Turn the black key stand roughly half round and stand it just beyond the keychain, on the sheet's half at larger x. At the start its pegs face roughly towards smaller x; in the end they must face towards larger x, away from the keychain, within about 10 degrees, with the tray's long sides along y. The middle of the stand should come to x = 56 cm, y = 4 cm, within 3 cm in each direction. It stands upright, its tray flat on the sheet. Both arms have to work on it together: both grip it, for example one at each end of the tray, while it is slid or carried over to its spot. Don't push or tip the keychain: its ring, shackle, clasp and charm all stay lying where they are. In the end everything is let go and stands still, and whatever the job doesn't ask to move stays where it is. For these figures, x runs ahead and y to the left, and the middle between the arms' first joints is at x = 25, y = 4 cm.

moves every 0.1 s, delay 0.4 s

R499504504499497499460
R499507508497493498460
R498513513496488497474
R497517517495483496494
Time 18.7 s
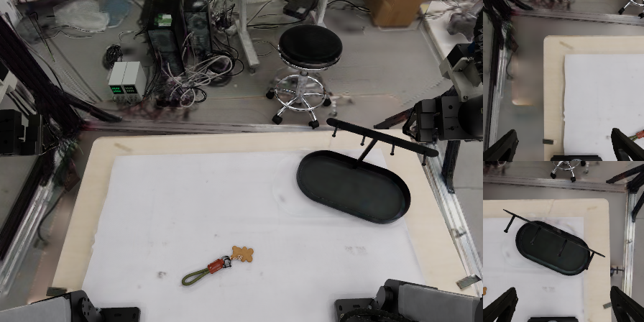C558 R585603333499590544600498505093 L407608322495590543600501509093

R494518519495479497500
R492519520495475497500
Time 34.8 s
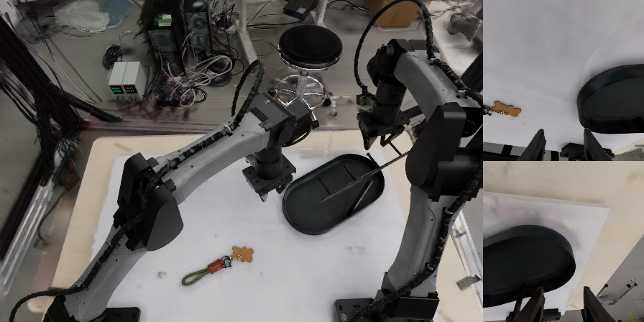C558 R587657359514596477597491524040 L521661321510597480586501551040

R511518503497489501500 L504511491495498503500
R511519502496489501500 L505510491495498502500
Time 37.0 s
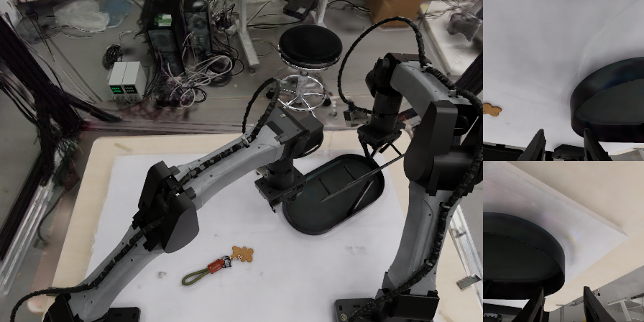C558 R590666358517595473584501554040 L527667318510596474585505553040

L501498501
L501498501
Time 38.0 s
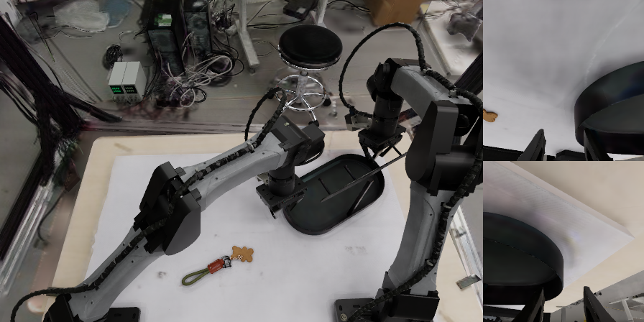C558 R592672355516594469585502552040 L528672314508596472585508552040

R503495500505499499484 L506505501501499498484
R502492500504499500484 L505501501502500498484
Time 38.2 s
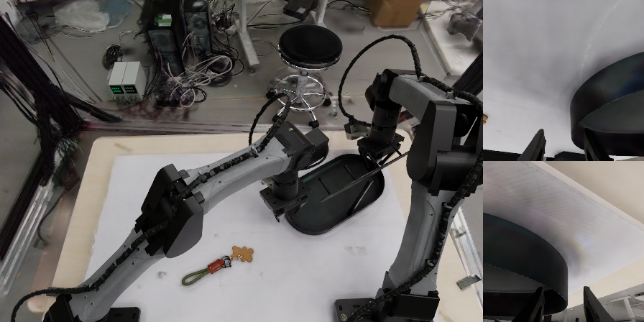C558 R593675353516593468585503552040 L530673314510596473586506551040

R502491500503499500491 L504499501501500499491
R501491499 L503498501
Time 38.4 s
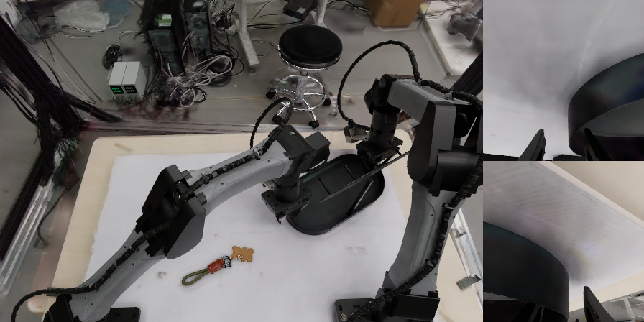C558 R593677353517594469585502552040 L531676313510596473585505552040

R501491498 L503497502
R501491498 L502497502
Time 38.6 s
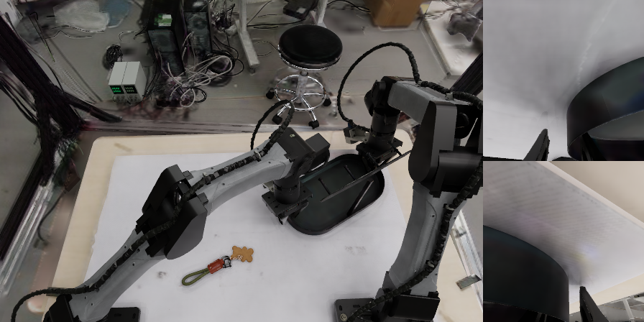C558 R593678353517594470585501552025 L532676313511596473585504552024

R501492498502499500476 L501499501501500500475
R501495499501499500476 L501499501500500500476
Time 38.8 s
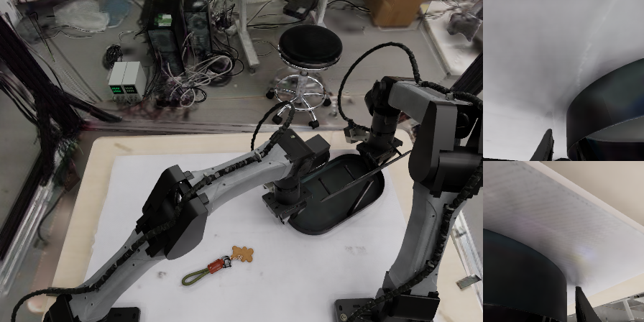C558 R593678353517594471585501552024 L532677313511596473585504552024

R500499499500500500492 L500500501500500500492
hold
